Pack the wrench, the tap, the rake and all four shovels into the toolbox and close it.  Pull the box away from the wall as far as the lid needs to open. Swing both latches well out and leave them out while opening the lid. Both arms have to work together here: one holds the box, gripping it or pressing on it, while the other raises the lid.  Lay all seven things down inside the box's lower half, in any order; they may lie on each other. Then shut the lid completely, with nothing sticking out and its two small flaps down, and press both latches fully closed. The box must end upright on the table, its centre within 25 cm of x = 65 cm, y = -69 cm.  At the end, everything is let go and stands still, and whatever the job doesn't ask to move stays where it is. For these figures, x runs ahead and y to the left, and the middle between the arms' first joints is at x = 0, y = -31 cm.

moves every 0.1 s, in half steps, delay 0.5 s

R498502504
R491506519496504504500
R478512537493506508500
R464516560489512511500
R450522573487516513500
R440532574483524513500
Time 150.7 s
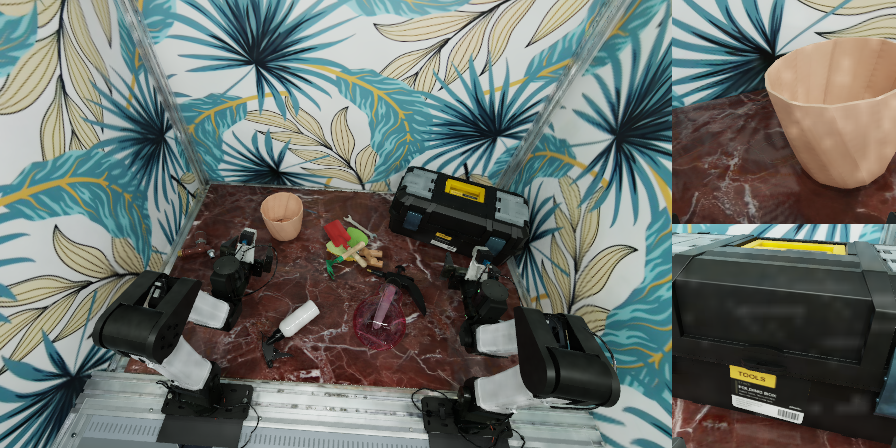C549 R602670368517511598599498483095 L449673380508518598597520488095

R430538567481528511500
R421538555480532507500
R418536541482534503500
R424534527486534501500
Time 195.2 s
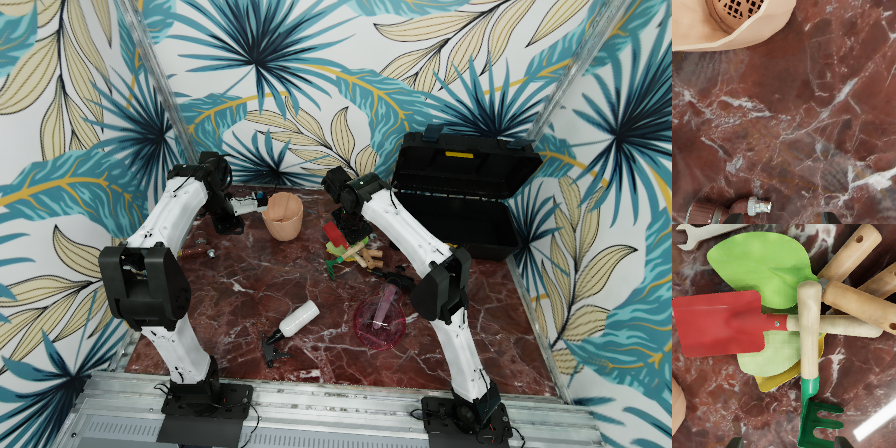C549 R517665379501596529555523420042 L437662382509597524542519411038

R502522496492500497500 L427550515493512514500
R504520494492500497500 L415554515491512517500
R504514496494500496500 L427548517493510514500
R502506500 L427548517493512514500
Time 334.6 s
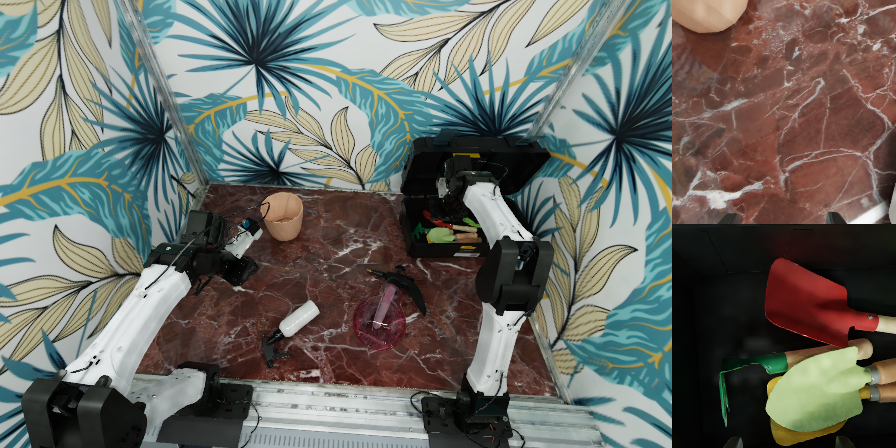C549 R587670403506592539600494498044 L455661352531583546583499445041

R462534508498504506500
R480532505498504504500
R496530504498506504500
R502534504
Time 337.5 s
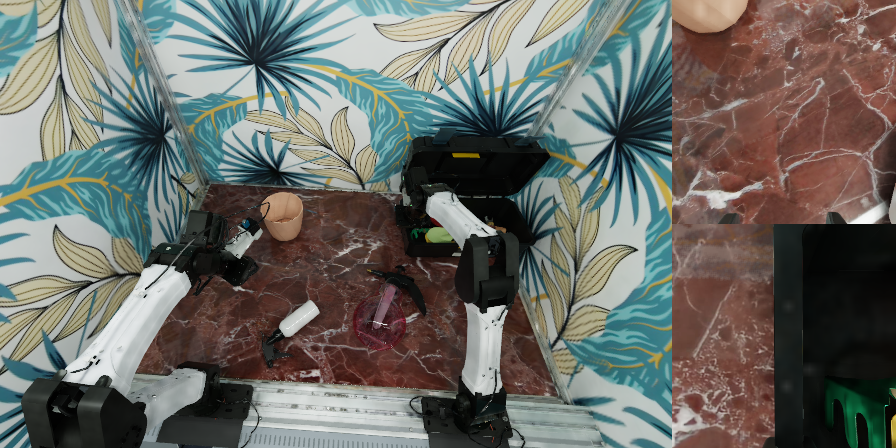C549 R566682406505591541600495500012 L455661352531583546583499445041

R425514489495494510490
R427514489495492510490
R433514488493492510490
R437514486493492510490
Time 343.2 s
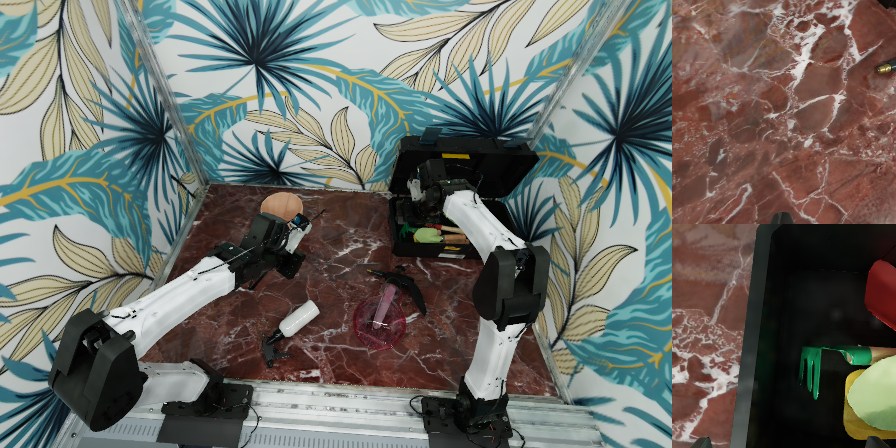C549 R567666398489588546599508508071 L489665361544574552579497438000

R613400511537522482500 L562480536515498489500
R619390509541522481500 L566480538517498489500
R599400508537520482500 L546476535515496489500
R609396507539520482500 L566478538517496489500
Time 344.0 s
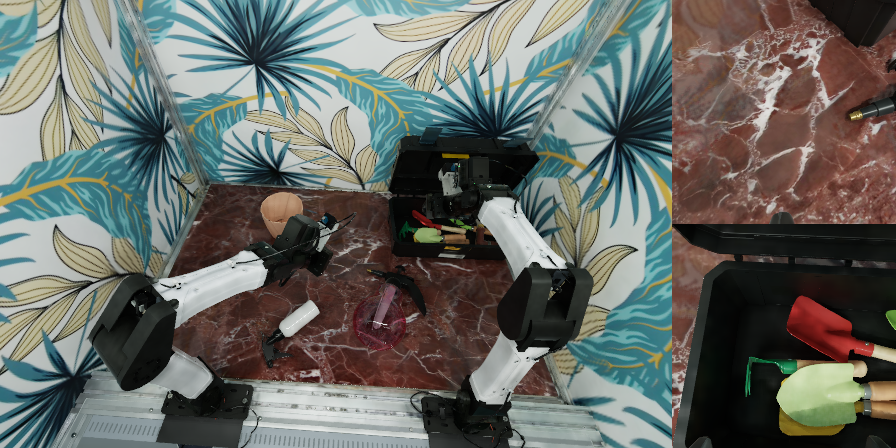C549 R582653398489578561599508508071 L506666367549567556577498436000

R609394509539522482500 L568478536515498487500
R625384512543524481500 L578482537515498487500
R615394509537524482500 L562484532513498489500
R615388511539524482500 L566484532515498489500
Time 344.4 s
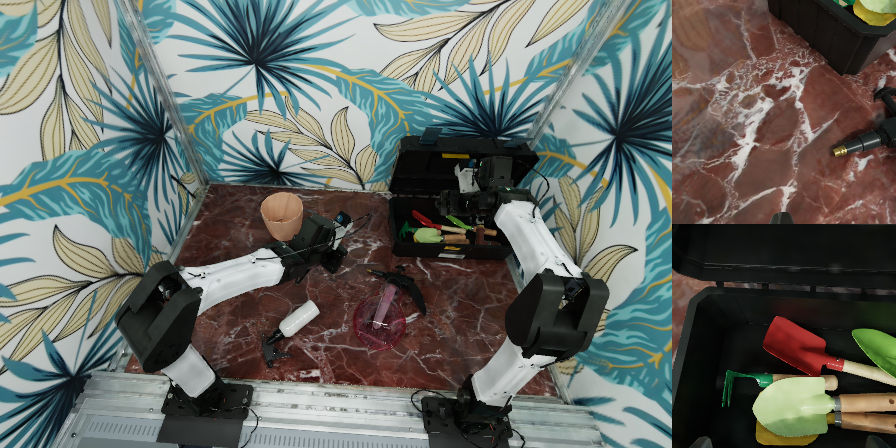C549 R592648399490572568599508506071 L515667370551564558576498435000

R597394510535522482500 L548482527513496489500
R609382517541522481500 L568480532515498487500
R601390514537524480500 L550484525511498489500
R615388519539526480500 L562486530513498489500
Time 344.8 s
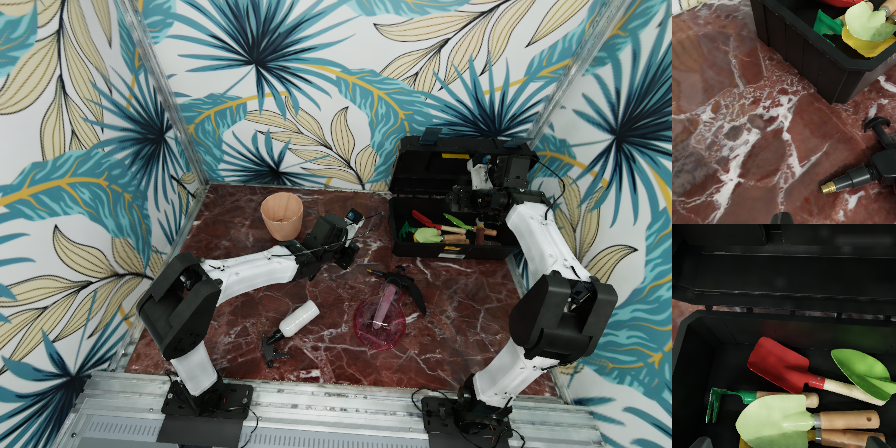C549 R600643401489566574599509506071 L525667374555559559574498433000

R622392522539526482500 L572486532513498489500
R607402519535524482500 L562486528513498489500
R601416514529526482500 L545488519509498491500
R603414514531526482500 L547488521511498489500
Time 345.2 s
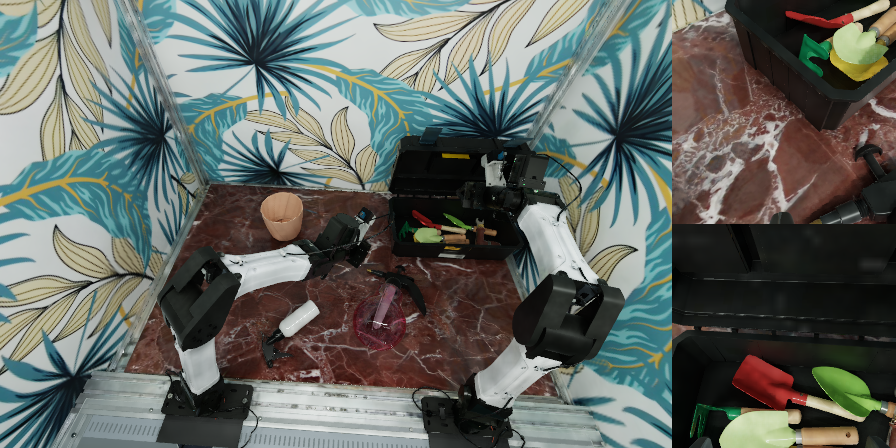C549 R606638402489559580599509507071 L533667377557555561574498433000

R616402521535526484500 L568486532513498487500
R609406517533526482500 L562490526511498489500
R615406513533528482500 L559494520511500491500
R605408509531528482500 L551492519511498491500
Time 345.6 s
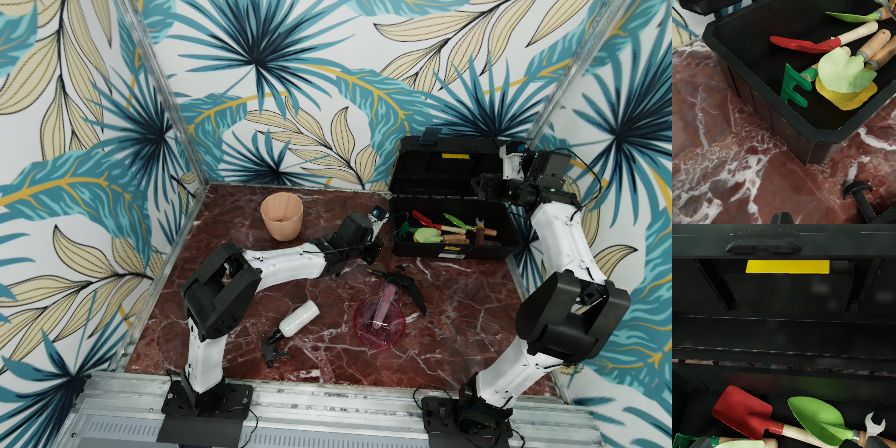C549 R614632405490552585599509507071 L541667379559552562573499432000

R605406509531526484500 L554488525511498489500
R605408507531528484500 L549490521511498491500
R602412502527528484500 L543492517510498493500
R594418500525528484500 L537492516510498493500
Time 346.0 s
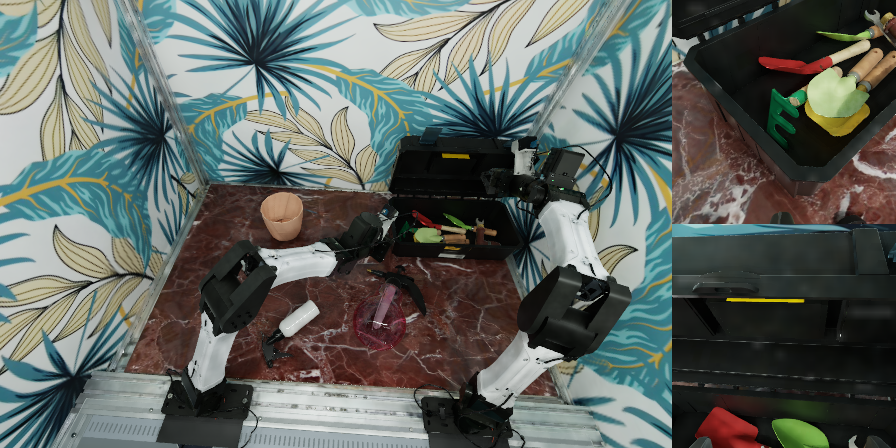C549 R620629409489545589599509507071 L549667382561548563572499431000

R588418498523528487500 L533494514508498494500
R586422497523530487500 L529496512508498494500
R586424495521530487500 L527496510508498494500
R586426495521530487500 L527496510508498496500
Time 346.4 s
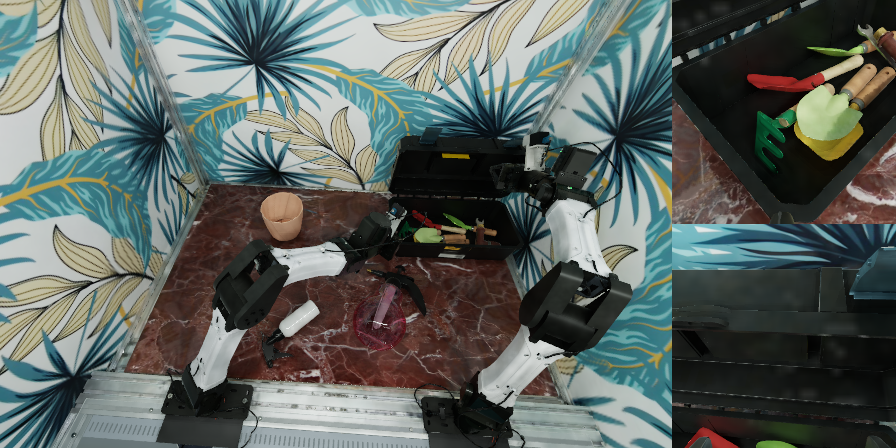C549 R625625411489539592599508509071 L555667385563544564572499430000

R588426493521530487500 L527494510508500496500
R582428491519532487500 L523494509506498496500
R577430489519532487500 L516496505506498496500
R573432487517530485500 L514498503
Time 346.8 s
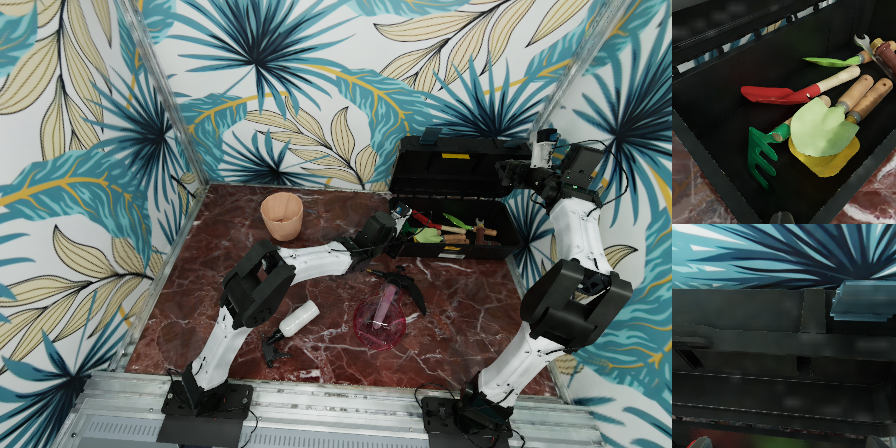C549 R628623413489535593599508509071 L558667386564542565572499430000

R573434487517530485500 L512500503
R573436487515530487500 L512500503
R573436487515532487500 L510500503
R567442488513530487500 L510500503
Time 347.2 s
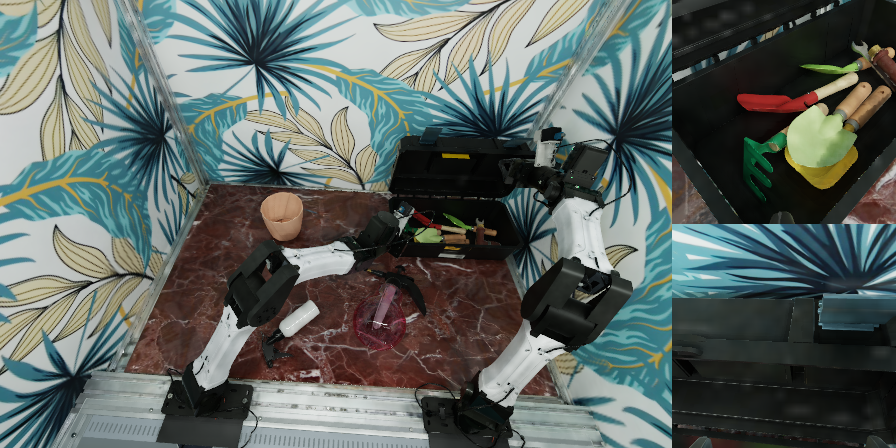C549 R629622414489533594599508509071 L560666387564541565572499430000

R552460491509526489500 L506496502
R532476492505520492500 L502492504
R520484493502514494500 L500494502
R512486493502510496500 L500496502
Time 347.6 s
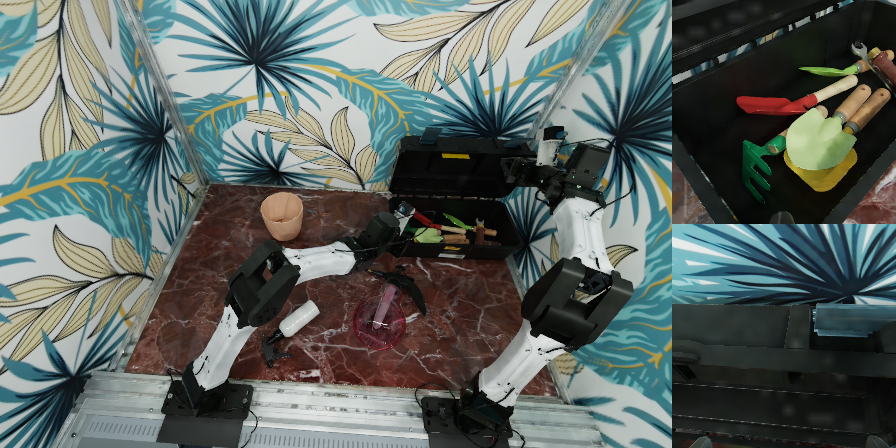C549 R632618414491530595600506507071 L561667387564540566572499430000

R505488492500506498500
R500488492
R498490494
R496496496
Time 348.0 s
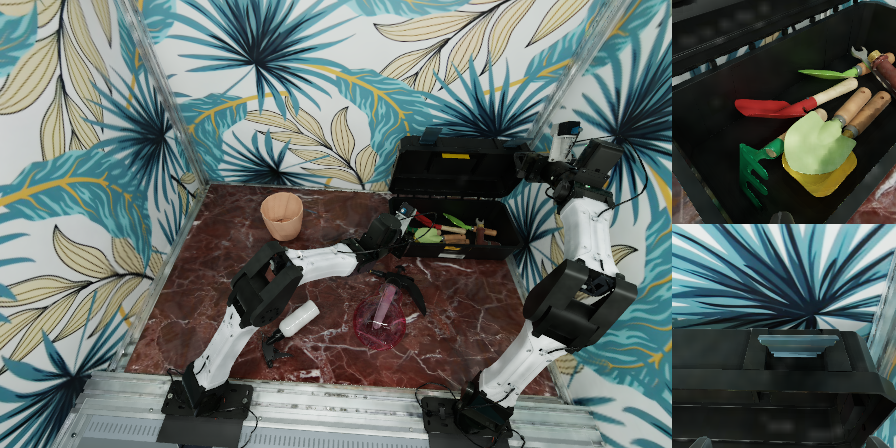C549 R638615413500527596600503499071 L562666387564538567572499431000

R498504500
R498506500
R498506500
R498508500
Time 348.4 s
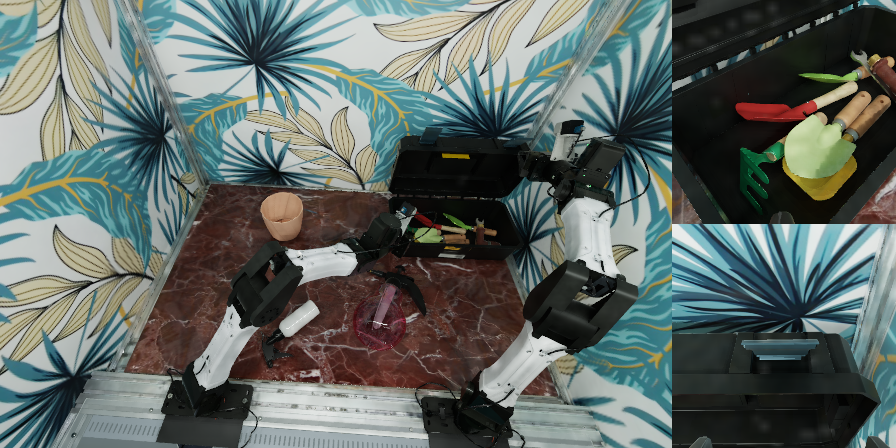C549 R639613413504526596600501496071 L562666388564538567572499431000

R498508502
R498506502
R498506502
R498504502
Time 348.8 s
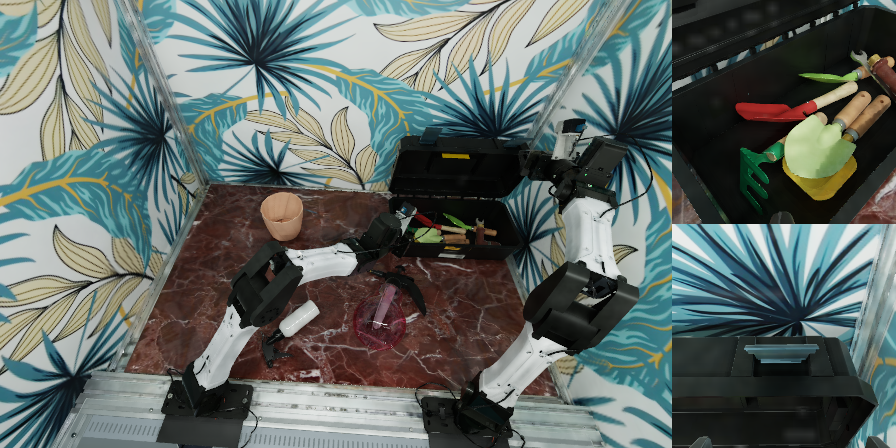C549 R639613412504526596600501496071 L562666388564538567572499431000

hold
hold
R500508530 L498528504504500498500
R500514558 L498554506508500494500
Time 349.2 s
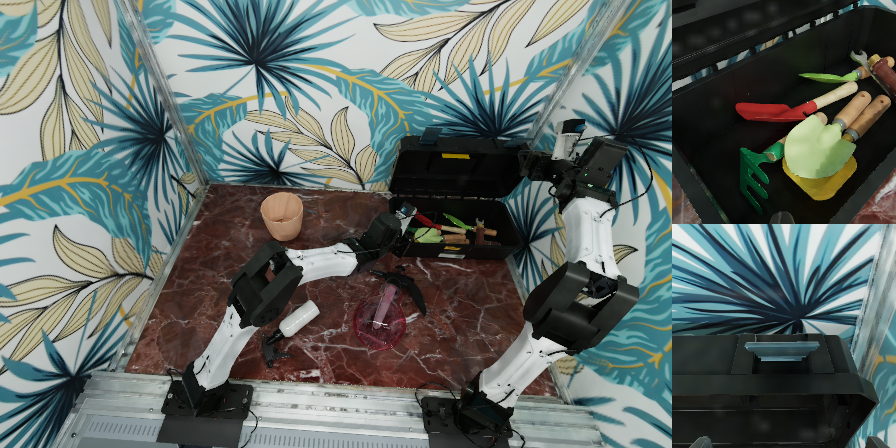C549 R639613412504527596600501496071 L562666388564538567572499431000

R501524582 L497568508510500493500
R500552596494500504500 L494576506506500494500
R498568596490500507500 L496558504506500494500
R504566592490502505500 L498534502505500492500
R506552562490504505500 L498520500504500496500
R504542532490504505500 L496520498
R503538512490504505460 L494522498
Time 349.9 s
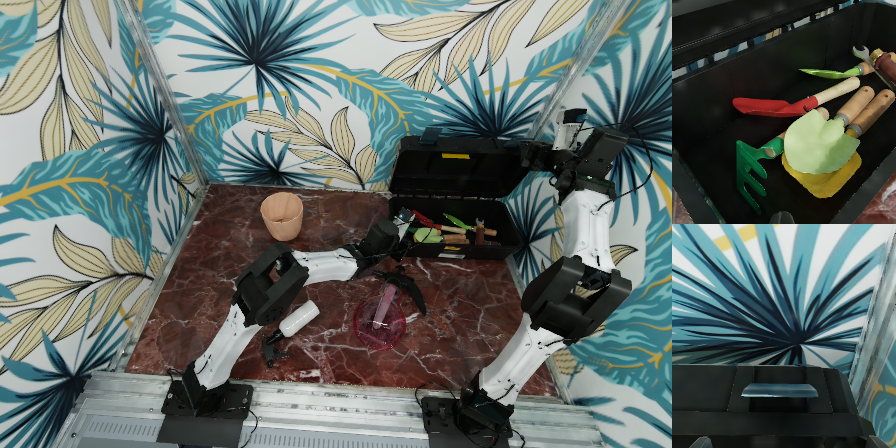C549 R639610421502522598600499498071 L562675388565536567572500431000

R502530508492504502460 L494522498
R503526510494504502460 L492522499
R505526510494504502460 L494522496
R504526508494504502460 L494522496
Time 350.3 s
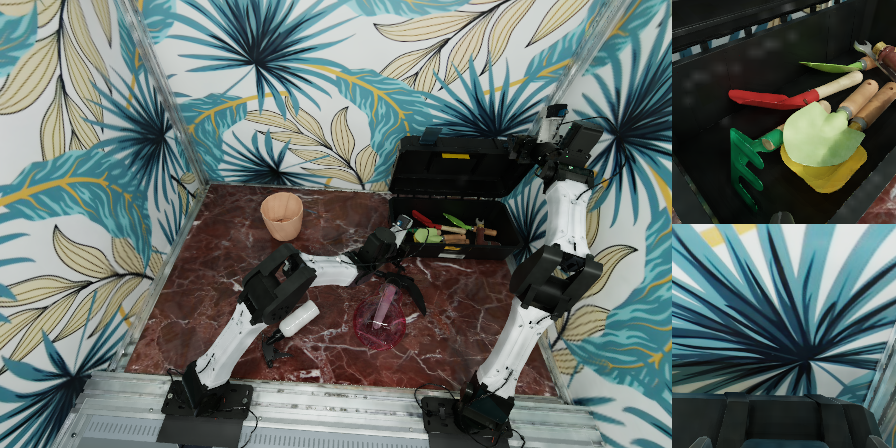C549 R639614432501524597600500499071 L563677388566532568572500431000

R504526508496504502460 L496522496
R503530488 L496522498
R504536468500504502490 L496522498
R503540446502504502490 L496522498
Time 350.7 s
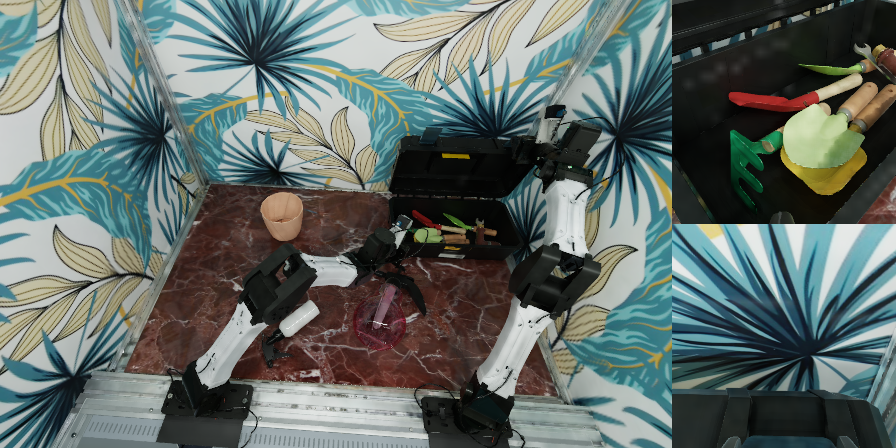C549 R639615432500525597600501499045 L563677388566530569572499431000

R502540432 L496522498496500504500
R501544426496500502490 L496522498496500504500
R497548426494496502490 L496520496496500504500
R493556416494494502490 L496520496496500504500
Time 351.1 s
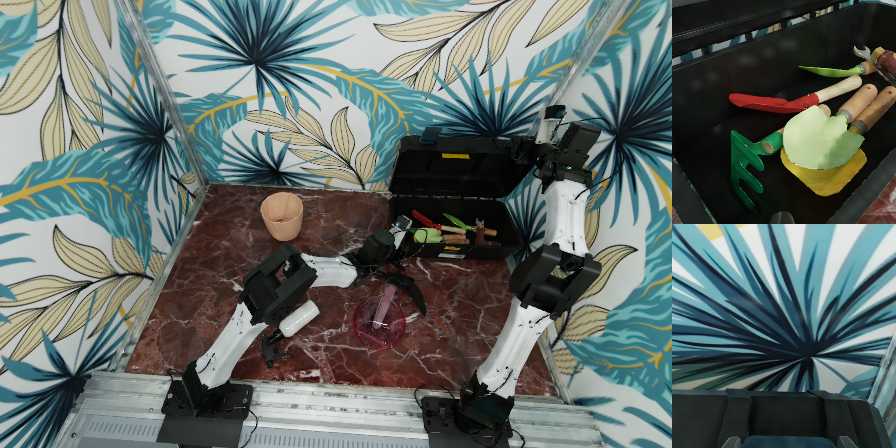C549 R639615431501521598600501499045 L563677388566529569572499431000

R494564406494492502490 L498520496496500504500
R493562424490492503490 L498520496494500504500
R495570426490492503490 L498520496494500504500
R497578424492492502490 L498520496494500504500
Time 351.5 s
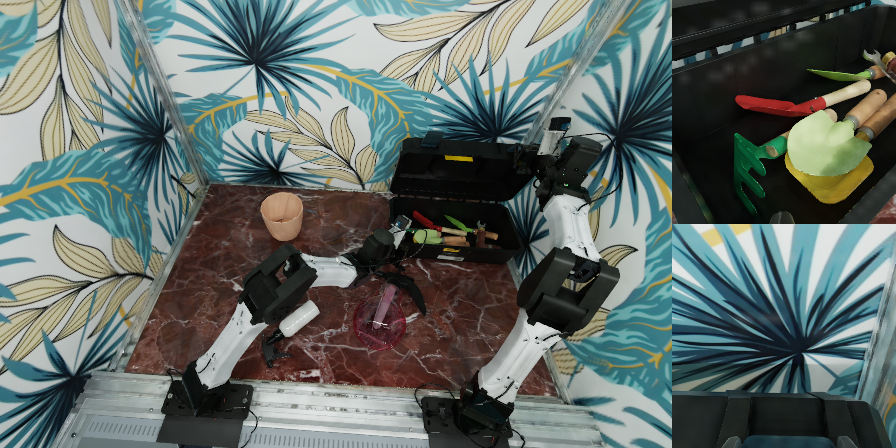C549 R639615422506513599600500494045 L563677389566529569572500431000

R497580424492492502490 L498520496496500506500
R497590422490492503490 L498518496496500504500
R499598424492492502490 L498518496
R500598430490492505490 L496516498
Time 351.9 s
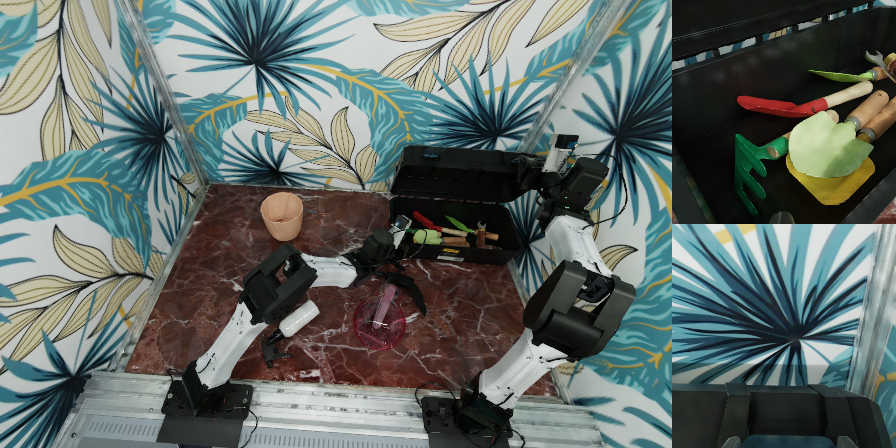C549 R638617412506508600600500494045 L563677389566529569573500431000

R502604430490492505490 L498516498
R502612430490492505490 L498516498
R502602442486492505522 L498516498
R504588462482492505522 L498516498
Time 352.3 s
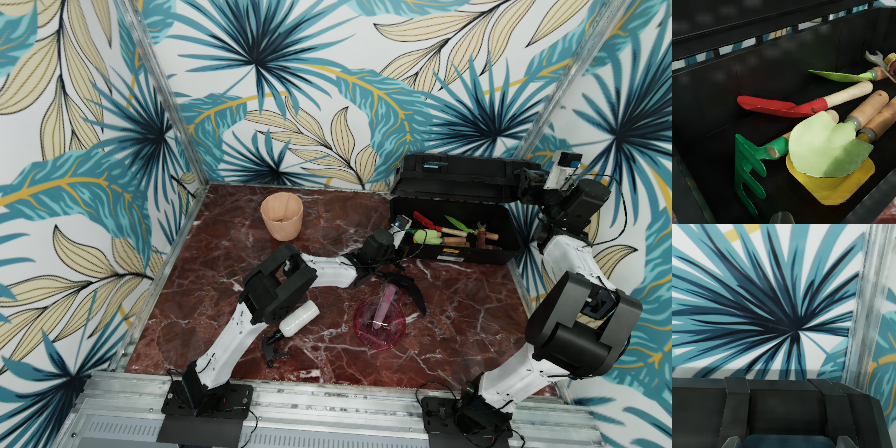C549 R637621401506501600600500494045 L563677389566529569573500431000

R505576480478492505520 L498516498
R495534488490492501500 L498516498
R487506491498490496500 L496516498
R489500491500492496500 L498516498
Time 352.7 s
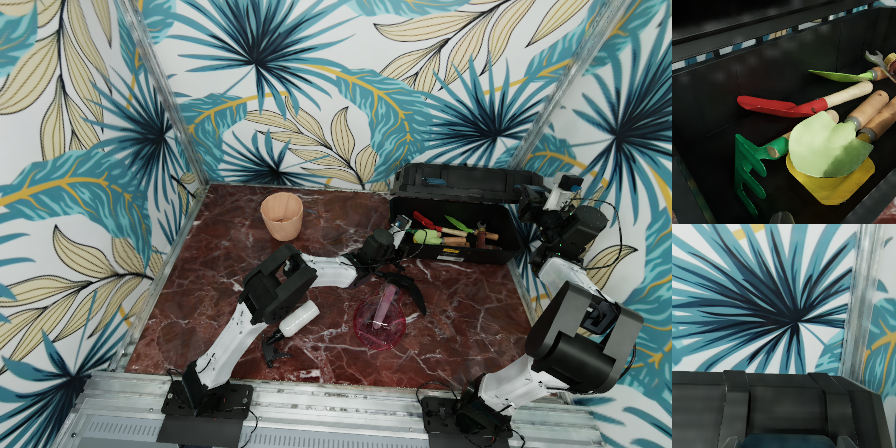C549 R637627392505495600600499495046 L563677389566529569573500431000

R491462489490492497500 L487484485494500506500
R493422486480496497500 L474452474493500508500
R495392518474498498500 L446428445487500513500
R495378548472498496500 L425404427485500515500
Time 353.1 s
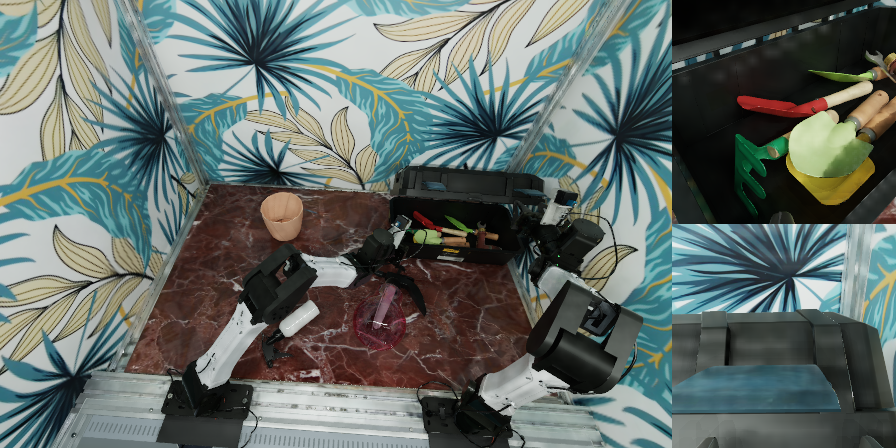C549 R639637390505506600600504494065 L563677389566529569573500431000

R495436540474500500500 L446402445492500506500
R496500524476502503500 L486388475505500490500
R500558506477504509500 L522362503518500473500
R504554504481504509500 L531350512524500466500
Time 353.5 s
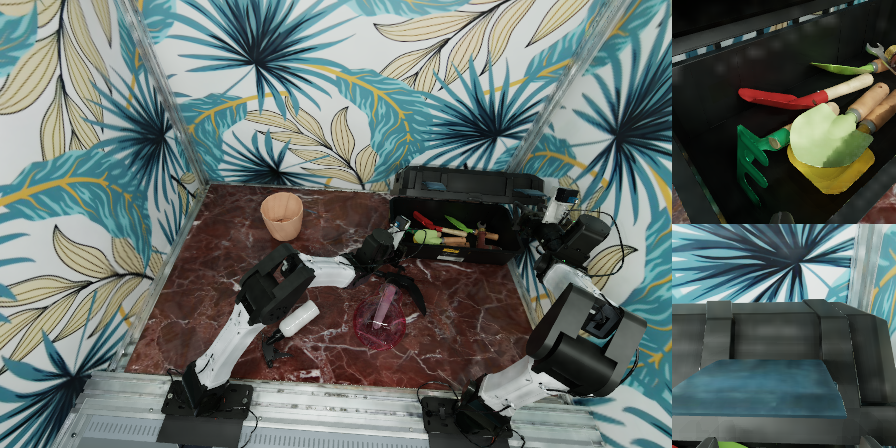C549 R639630391503513599600503497066 L559677386564536568573501431000

R502530504490504505500 L535340516528500462500
R500514502 L537336518530500460500
R500506504 L537338520530500460500
R498504504 L533350522528500462500
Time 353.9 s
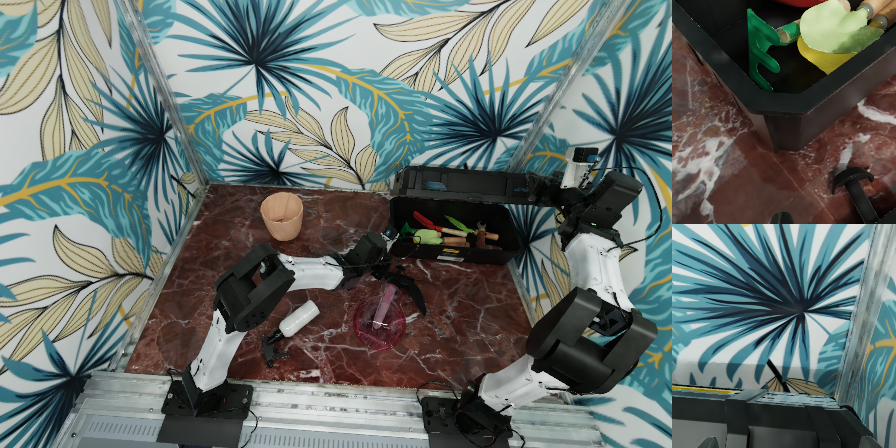C549 R638618396501519598600500499066 L548685376555558560572504431000

L527380520522498469500
L517422517517498477500
L509466509509498487500
L504492506504500496500
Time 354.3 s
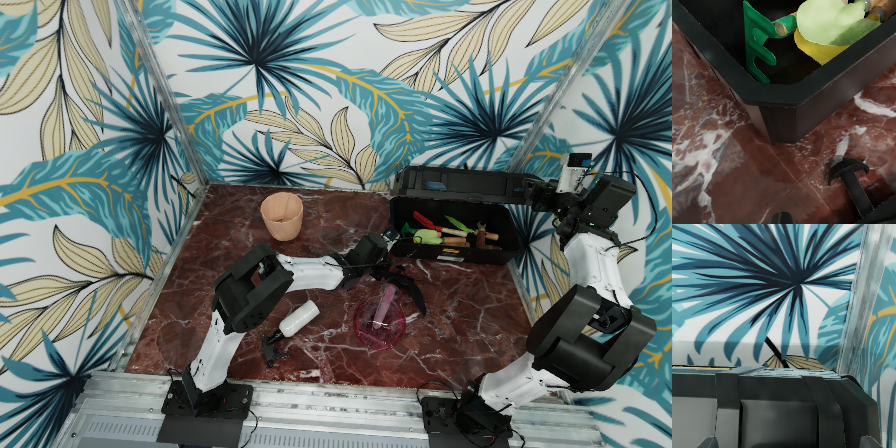C549 R639622396503524597600502497066 L549680376557556561572503430000

L500504504
L500508502
L498508502
L498510500
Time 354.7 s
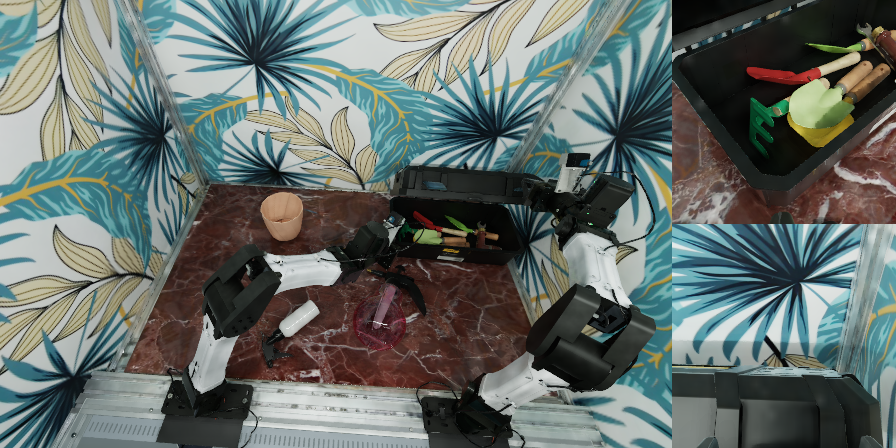C549 R639622396503524597600502496066 L552665378563542565572500431000

L498510500
L498510500
L498510500
L498510500
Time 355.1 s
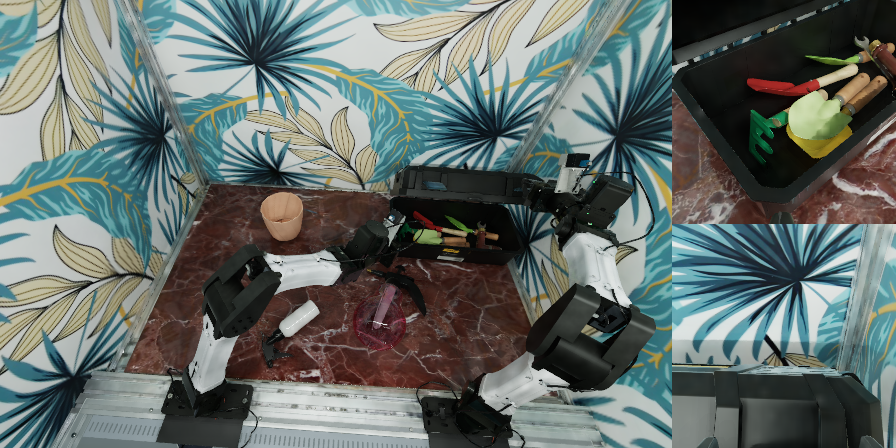C549 R639623396503524597600502497066 L552664378564540566572500431000

L498510500
R500500530498500500500 L479496483494498504500
R502502558494500500500 L460482466491498509500
R503502584490500499500 L439466450489498513500
R504496560492502499500 L449456457491498509500
R505494554490504499500 L443454461492494504540
R508500560488504499500 L434476462489492509540
R505504582486502501500 L415492457485490513540
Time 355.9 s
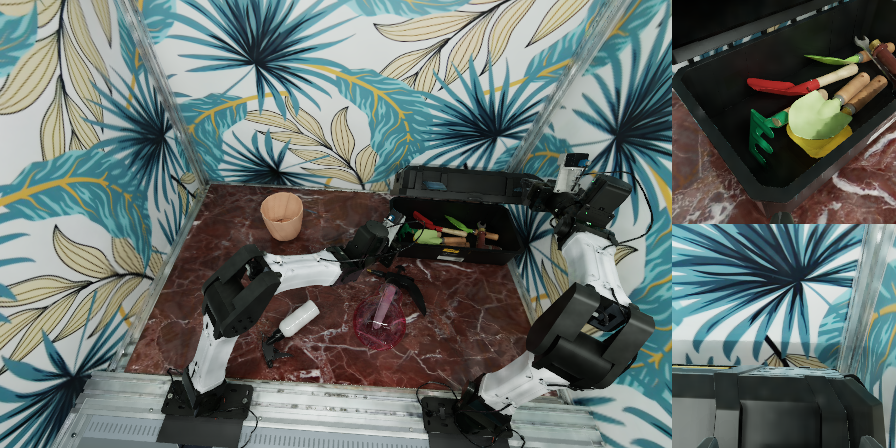C549 R638624400502525597600502498066 L551665377563543565572500431000

R502520562486502501500 L432494466487490511540
R498528560482500503500 L424490477489488509540
R490530565480500503500 L417496483488486507530
R489522581482498503500 L399502480487482509513
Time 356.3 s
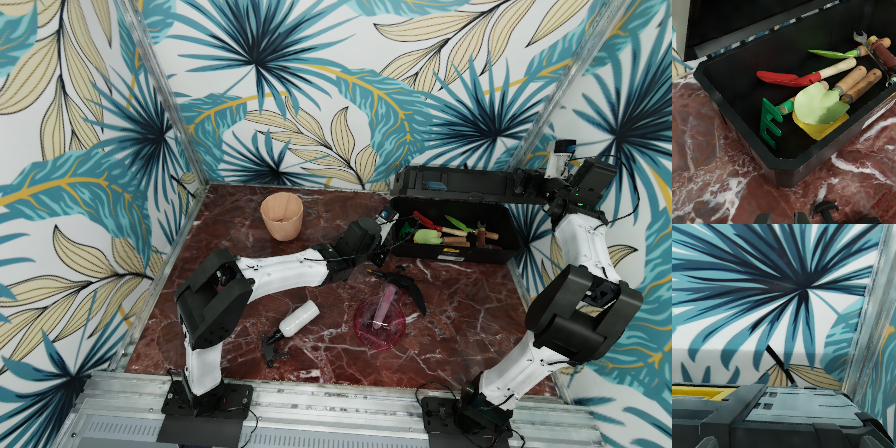C549 R639621411502527596600501498066 L543657372561545565573499432039

R486528559484500503500 L417500489488484507505
R484550527478498503500 L417494489490484507500
R480566501472498506500 L415498487490484507500
R476572500470496506500 L397504482487482509500
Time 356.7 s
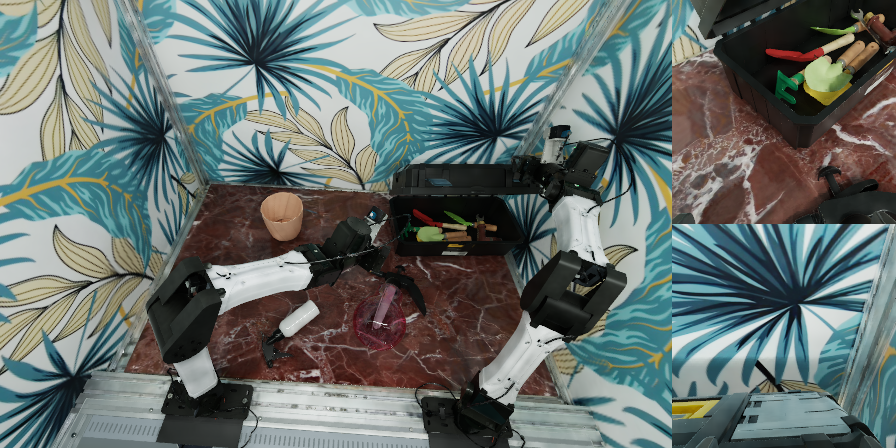C549 R641622422503531595600501496066 L534654367557551565575499434089

R476560501476494503500 L417502487490484507500
R475570492474494504500 L419500487490484507500
R477582481470494506500 L415506483489484509500
R476594473468496506500 L399508482487482509500
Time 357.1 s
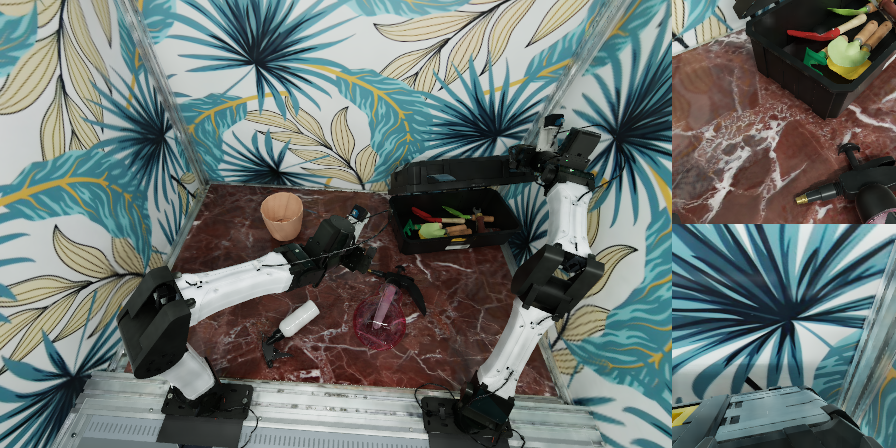C549 R643623429506535593600500494066 L522653366551554567580498440094

R478584475470496506500 L417506485489486509500
R480586465464496506500 L419504483488486507500
R481596453456496507500 L417508479487486509500
R480610439448496507500 L402510476485484509500
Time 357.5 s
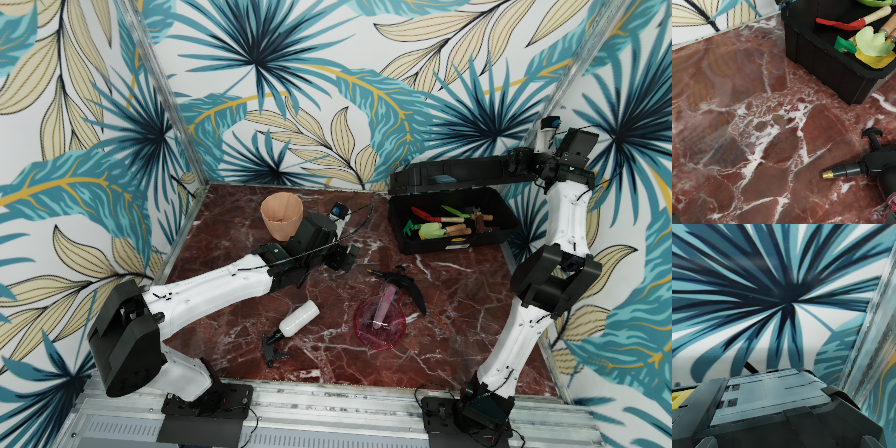C549 R642626428505540592600499495066 L510651365546557568584497446094

R478610439448496507500 L424508477486488507500
R478618431444496509500 L424510475486490507500
R475628425440494510500 L422516475484490507500
R475636419439494514500 L404514474483486509500
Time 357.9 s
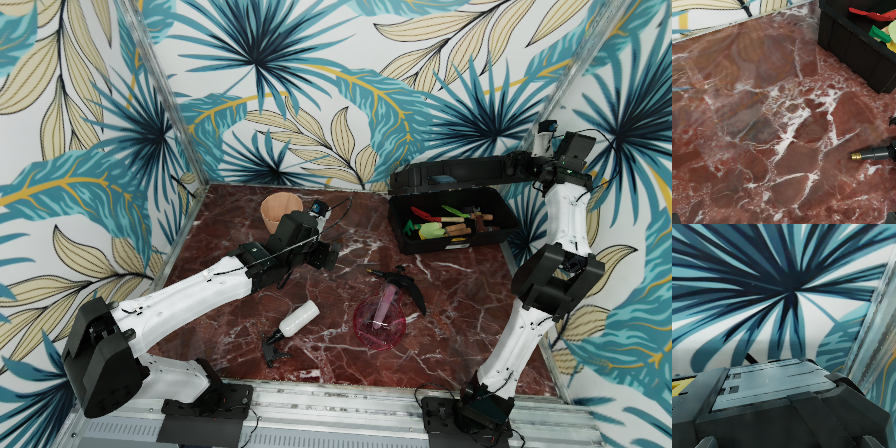C549 R642627428506540592600498495066 L498649364539560570588498453094

R476630429443494514500 L430512474486490507500
R474624439449494515500 L460514476488498505500
R474626437453496515500 L454516475486498507500
R472632430455496517500 L432514476484492507500
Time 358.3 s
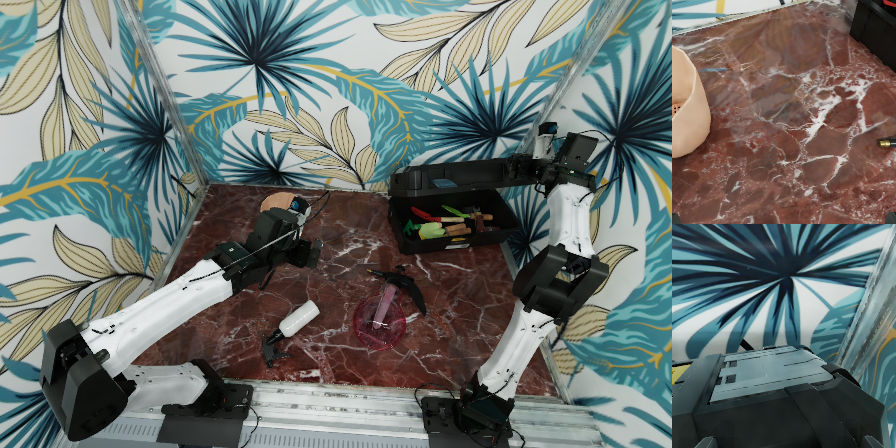C549 R642629423508545589600495494067 L486647363532562571592498460094

R471636424457494517500 L410506474484488507500
R500500500500500500500 L500500500500500500500
R500500500 L500500500500500500500
R503480514 L514502501
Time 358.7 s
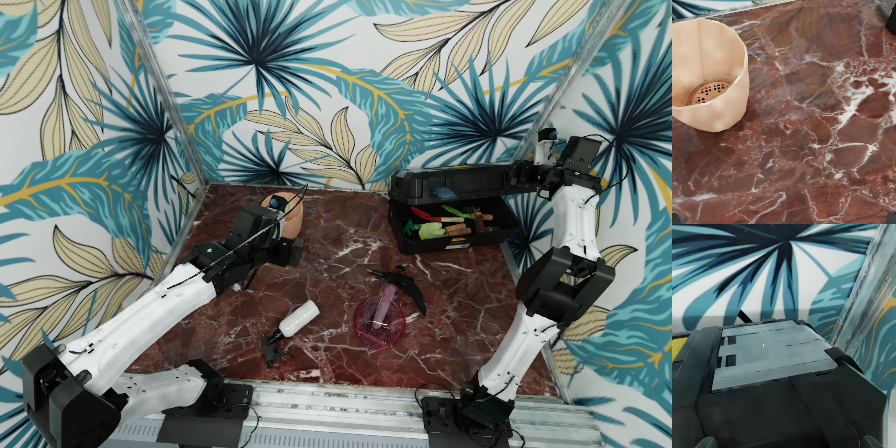C549 R643632418508551586600494494066 L477646362528565571594497466094

R500492506 L490496501
R500494504 L492494500
R500494506 L496494498
R500494504 L496494498
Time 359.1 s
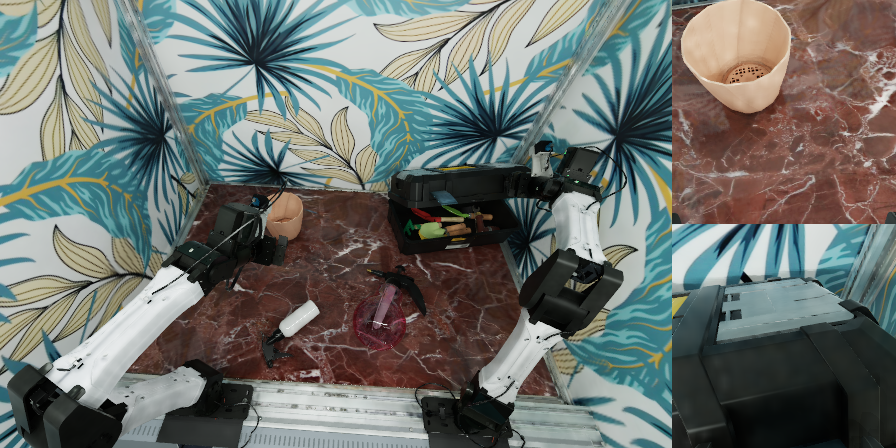C549 R642637414507555583600496494066 L471646361523567570595499470094

R500494504 L496494498
R500494504 L498496498
R500494504
R500494504
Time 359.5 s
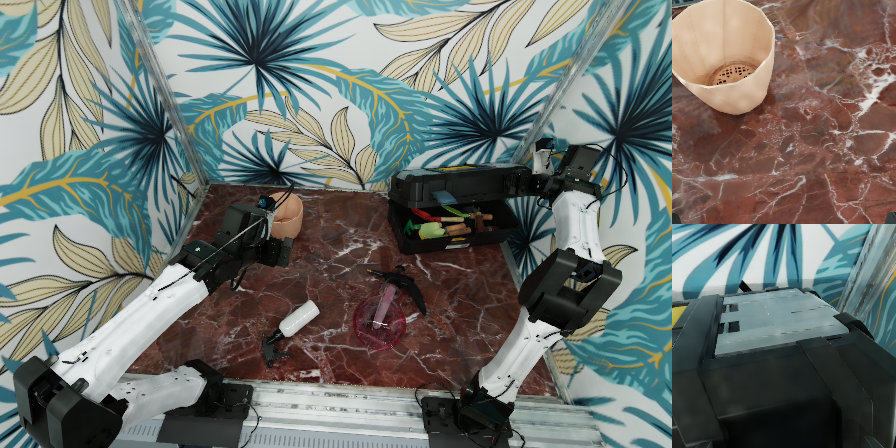C549 R642637414507555583600496494066 L470646361523568570596499471094

R500494504
R500494504
R498496502
R498500500
hold
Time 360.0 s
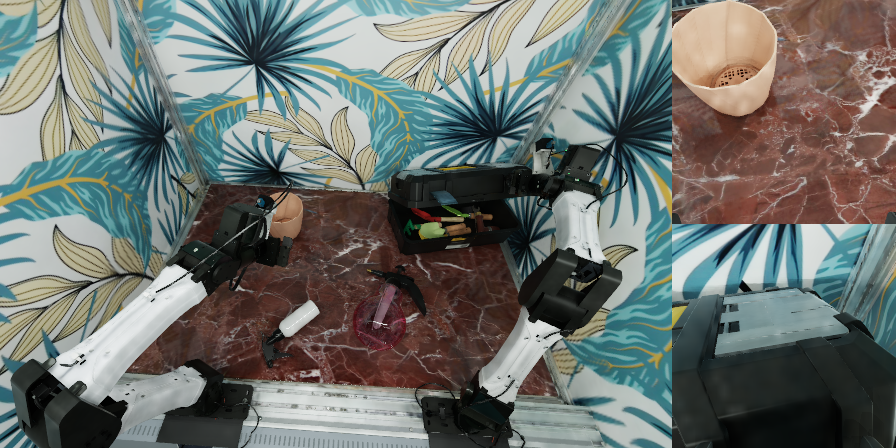C549 R642637414507555583600496494066 L470646361523567571596498471094

hold
R500482498
R500462498
R498442496502496504500
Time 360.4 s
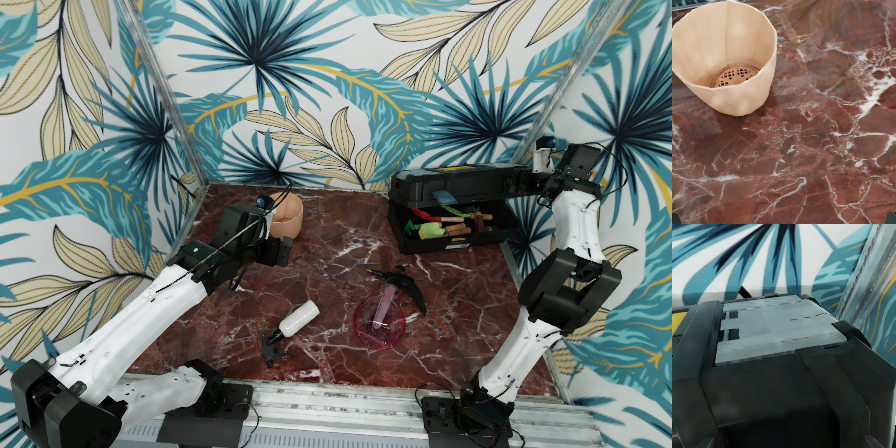C549 R642636415508554584600495494066 L470646361523567571596498471094

R495436488504492508500
R489430483513482511500
R485428479519474517500
R459456485515472517460
R437472490511476515460
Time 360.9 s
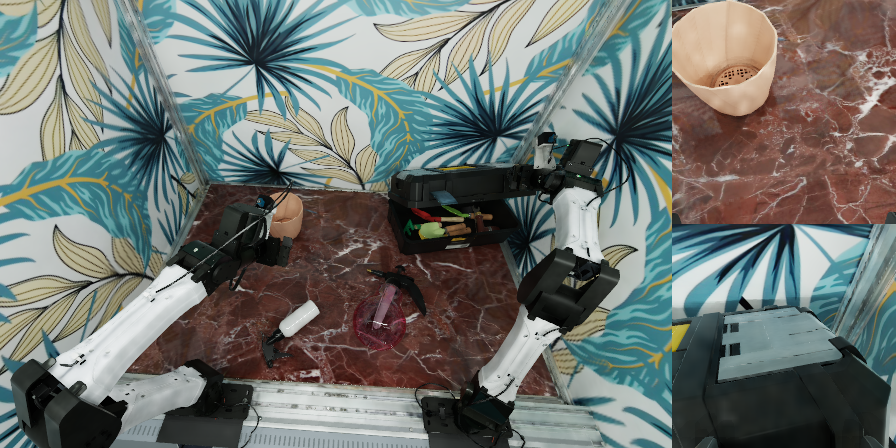C549 R642630417508551585600494494066 L470646361523567571596498471094

R432480494509480511460
R416474495508482505473
R405454494512484501484
R411448490514488499500
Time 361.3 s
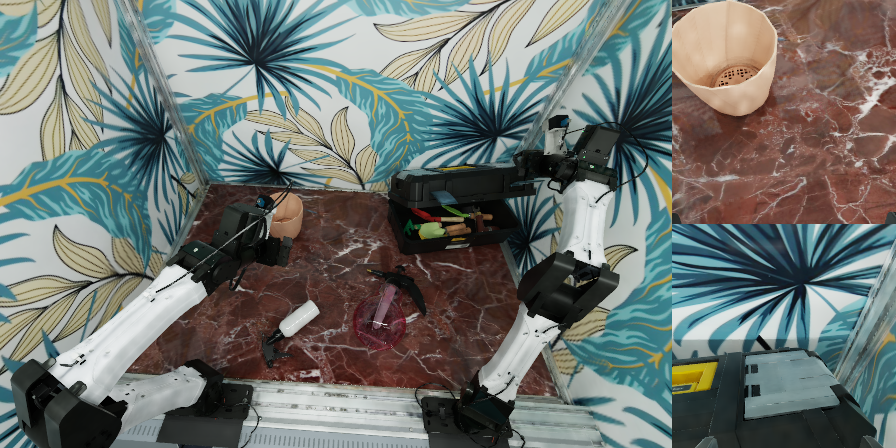C549 R640618417499543590600498502048 L470646361523567571596498471094

R418456501512490499500
R429468512510494497500
R447478515508498498500
R462494526
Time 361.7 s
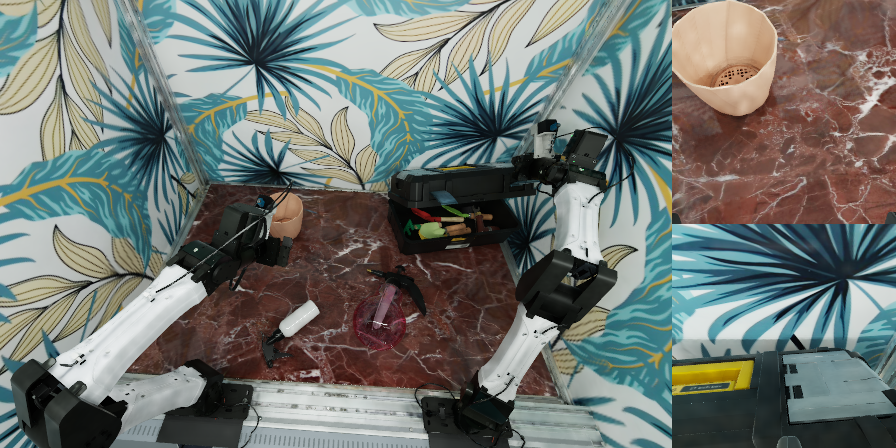C549 R629623420489543589599504511000 L470646361523567571596498471094

R478506535
R489514541
R498516532
R500512524
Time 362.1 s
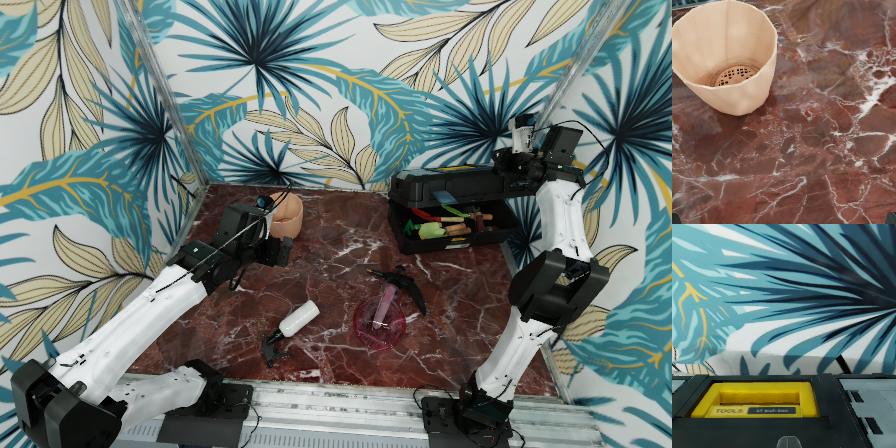C549 R614620423482539590598503518000 L470646361523567571596498471094

R501502520498504498500
R501496520
R499502514
R499518508494502500500
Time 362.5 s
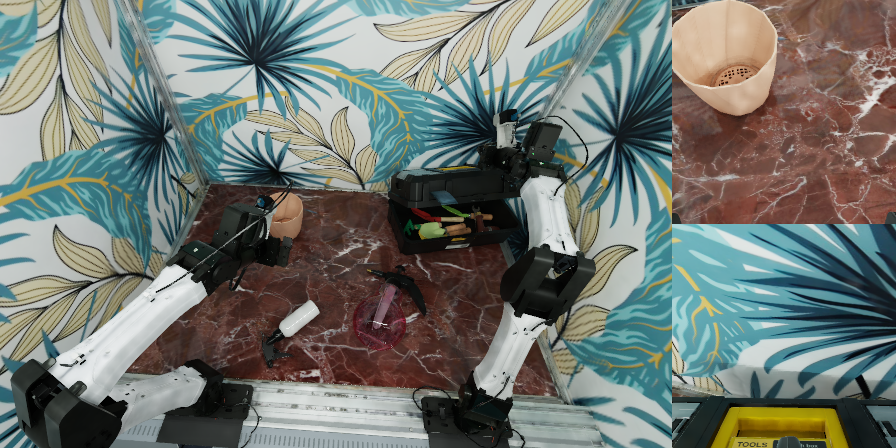C549 R609623429482539590598502518000 L470646361523567571596498471094

R502520506492502502500
R502520508492502502500
R502516508494502500500
R502514502494502500500
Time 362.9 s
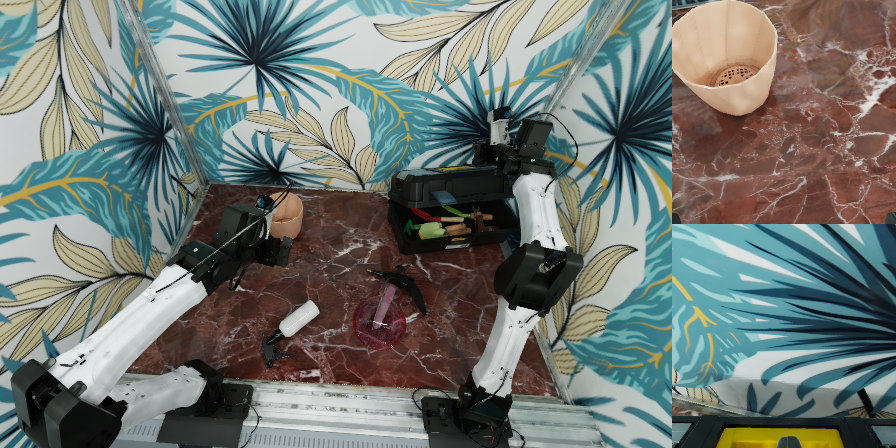C549 R608622434483536592598501518000 L470646361523567571596498471094

R502512498494502500500
R506508494494502500500
R508506494494502500500
R508506494494502500500
